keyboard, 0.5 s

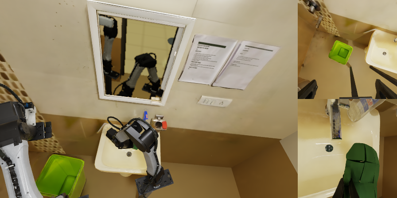R 34 1033 460, 37 86 36, 92 -39 -3, 9. L -372 659 320, -16 86 48, 96 2 29, 93. Camera 1177, 12 75 65, 99 -16 0

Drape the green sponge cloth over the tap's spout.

R> a11 f31 w53 i1 q10 j2 x9
